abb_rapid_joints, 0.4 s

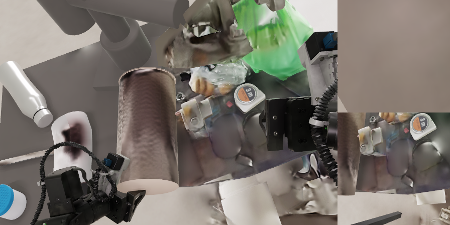R joints -6 76 99 -85 -32 -9, 271 -163 326, 45 48 -75, 29 -87 -39, 94. L joints 15 42 18 -32 24 31, 212 212 55, 60 -26 -76, -39 -92 1, 71. Camera 19 -172 846, 42 34 -84, 16 -94 -30
T_ROB_R: MoveAbsJ [-5.9,76.5,99.3,-84.9,-32.0,-8.7], vmax, fine, tool0;
T_ROB_R: g_MoveTo 94.0;
T_ROB_L: MoveAbsJ [15.3,42.2,18.3,-31.9,24.1,30.5], vmax, fine, tool0;
T_ROB_L: g_MoveTo 71.3;

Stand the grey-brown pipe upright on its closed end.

T_ROB_L: MoveAbsJ [3.6,36.5,16.8,-31.8,14.1,16.7], vmax, fine, tool0;
T_ROB_L: g_MoveTo 71.5;
